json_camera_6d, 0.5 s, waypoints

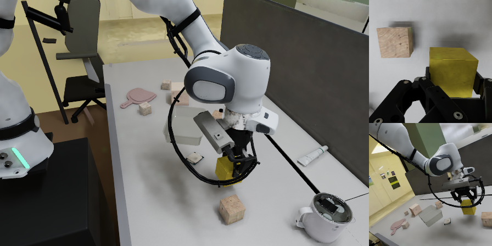R 132 126 695, -4 80 60, -34 -57 75, 60. Camera 607, 1 -80 -60
{"arm": {"position": [0.132, 0.126, 0.695], "rotation": [-0.940, 0.175, -0.294, -0.340, -0.570, 0.748], "gripper": 0.060}}

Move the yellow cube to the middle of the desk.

{"arm": {"position": [0.003, 0.132, 0.681], "rotation": [-0.947, 0.185, -0.261, -0.320, -0.569, 0.758], "gripper": 0.020}}
